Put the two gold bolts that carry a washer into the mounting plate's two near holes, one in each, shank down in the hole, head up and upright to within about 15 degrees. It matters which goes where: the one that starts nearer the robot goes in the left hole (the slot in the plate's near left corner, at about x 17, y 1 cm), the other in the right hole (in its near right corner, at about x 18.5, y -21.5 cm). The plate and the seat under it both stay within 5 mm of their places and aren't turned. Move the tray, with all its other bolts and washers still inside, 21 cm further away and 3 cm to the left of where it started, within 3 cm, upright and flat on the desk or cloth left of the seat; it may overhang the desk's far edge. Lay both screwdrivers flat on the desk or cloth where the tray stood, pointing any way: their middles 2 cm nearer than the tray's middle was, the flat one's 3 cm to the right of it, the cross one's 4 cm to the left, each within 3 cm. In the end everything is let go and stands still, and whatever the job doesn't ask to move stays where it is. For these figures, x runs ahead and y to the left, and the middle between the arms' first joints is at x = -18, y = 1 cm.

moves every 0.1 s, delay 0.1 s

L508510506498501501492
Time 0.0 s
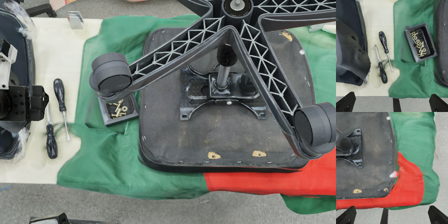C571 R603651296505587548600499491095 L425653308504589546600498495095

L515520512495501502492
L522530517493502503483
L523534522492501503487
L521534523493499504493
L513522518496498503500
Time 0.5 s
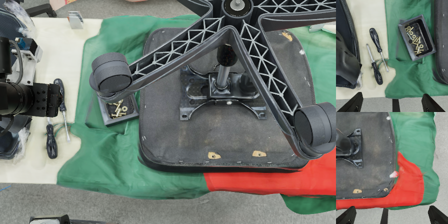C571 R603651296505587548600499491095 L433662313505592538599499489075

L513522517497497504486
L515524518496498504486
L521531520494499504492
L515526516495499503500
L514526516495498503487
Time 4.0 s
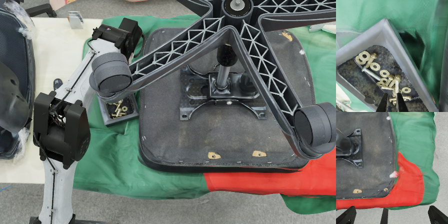C571 R603651296505587548600499491095 L465716340488599496596510476012

L498503494497501503500
L499502497
hold
hold
L500498501
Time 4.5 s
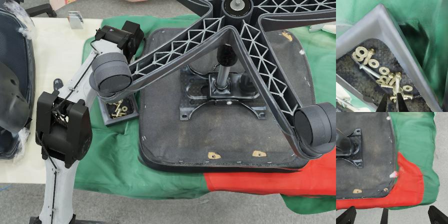C571 R603651296505587548600499491095 L464717338485599492596512474012

L500498501
hold
hold
L500499501
L500499501
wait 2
L501503500500499499500
L501508498
L502512497
L502514495499498499500
L503512496
L504511497
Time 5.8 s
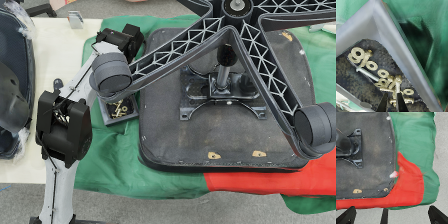C571 R603651296505587548600499491095 L464720337485598491596512474012

L504509497
L503510497
L504510498
L503509498
L503507498
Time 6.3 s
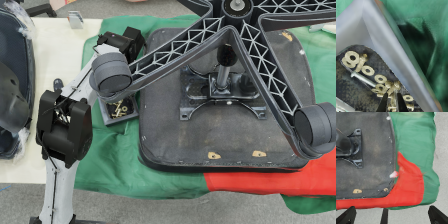C571 R603651296505587548600499491095 L464723337485598491596512474012

L503506498
L503506497
L502505496
L502505496
L502505496
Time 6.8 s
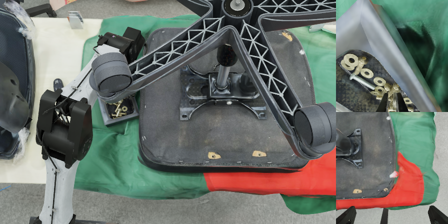C571 R603651296505587548600499491095 L464723337485599492596512475012

L502502497
L502501499
hold
hold
hold
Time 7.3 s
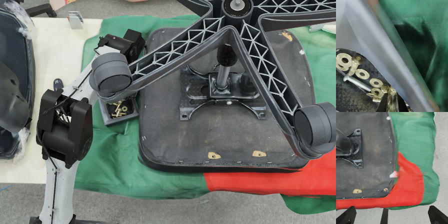C571 R603651296505587548600499491095 L465724337486599491596512476012

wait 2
L500499500500500500495
L500499500500500500495
L500499500500500500495
L500499500500500500495
hold
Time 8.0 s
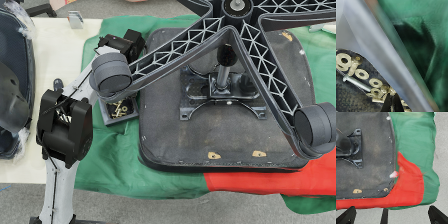C571 R603651296505587548600499491095 L465724337486599491596511476005

hold
hold
L500499500500500500504
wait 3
R492507501504498500493 L500491502
R484515503508496500493 L500483504
R474522503513494501485 L499473504502497500500
R469519507518493501489 L498469503504493500500
R474511511519494501494 L496473499503492500500
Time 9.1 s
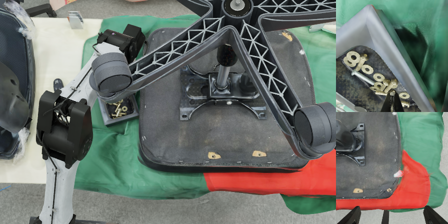C571 R600658295503587549600500495083 L465721338487599492597511476004

R473510515521494501489 L495469497505488499500
R472512518522494501489 L495464498509484498500
R474511515520494501494 L495465498509484498500
R475509515521495501489 L494473494507482498500
R474507518522496501489 L493483492505480498500
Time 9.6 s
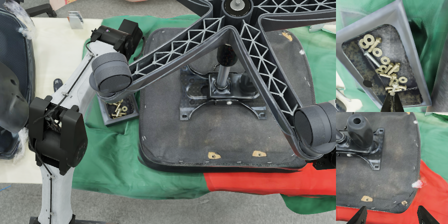C571 R587670294495577564600501507067 L465712337488599495599512490004

R476507515520496502494 L492491490502482498500
R474506515520496502491 L493493491502480497500
R473503517521496503491 L493491492504479496500
R473502515519495503495 L493491494504480497500
R472500515519495504493 L491489495504479496500
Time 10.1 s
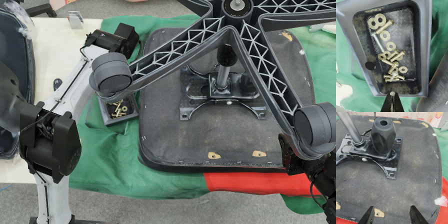C571 R573681296484563576598502519047 L464709331490599494599511513004

R469497516520494505493 L492490496505478496500
R470495514519494505500 L491492495504480496500
R467494514518494506495 L492492494504479496500
R465491515518493507495 L493492495504479496500
R465491514517493507500 L493493495503480496500
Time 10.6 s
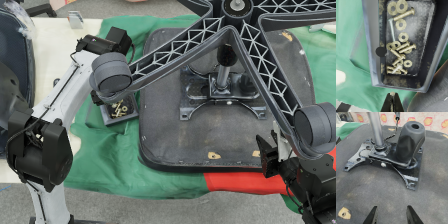C571 R560686298471550582595502532037 L462708326494600493593508536004

R463492514515492507500 L493492496502480496500
R461490514515491508500 L493492496502480495500
R461487513515491508500 L494492496502481495500
R459487512516490509494 L494492495501481494500
R457486511516489510494 L496492496500481493500
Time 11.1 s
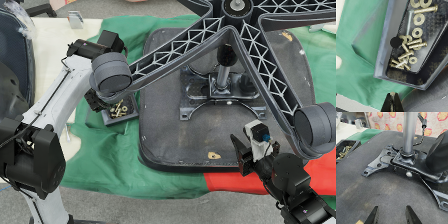C571 R545692301458541581589503545035 L460706323500600492583505555004

R458485510516489510500 L496493496499482493500
R457484510516488510500 L498493496498482493500
R454482509517487511500 L499493495497483492500
R455482508516487510500 L499492495497484492500
R453480508516486510495 L499492494495484490500
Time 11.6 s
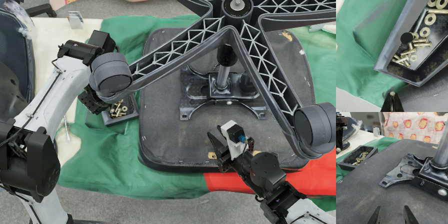C571 R531696303446532578583504556031 L460705321507599490572501570004

R451475510517485511495 L500491493494485489500
R451472511517485511500 L501492492493486489500
R450474510515485511500 L502491492492486489500
R450476509514484510500 L504491492491487488500
R451479508512485509500 L504491492491487488500
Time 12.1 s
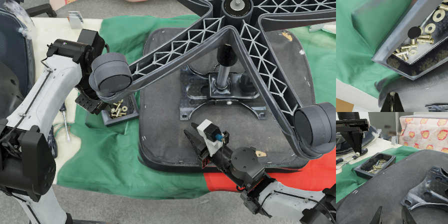C571 R515698306432522570572503569026 L461704320521597487559498581004

R452483508511485508500 L504492493491487487500
R451486507509484507500 L505492494491487486500
R453488507508485506500 L505493494490488486500
R453490506506484505500 L506494493489488486500
R453492506505484505500 L506495492489488486500
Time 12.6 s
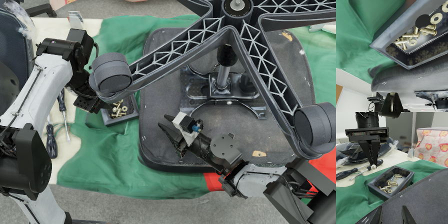C571 R497696310419510558559503581026 L463701319538591484546497589004

R455495506505485504500 L506496492489488487500
R467499502503488502500 L504498493490490490500
R472501499502490501500 L502498495493494493500
R476502499501491500500 L501499496495496496500
R475502501501491500500 L499500496495497497500
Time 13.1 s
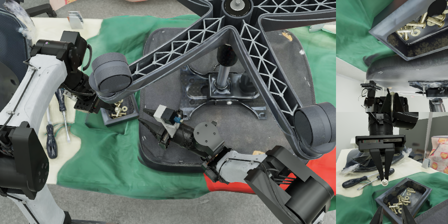C571 R482694314411503545546501589026 L465700318551584482536499593004

R478505500500492500500 L498501496496497498500
R481506500500493499500 L498501496496498498500
R483507499500494499500 L498502497496498499500
R484506499500494499500 L499502497
R485505499500495499500 L500502498
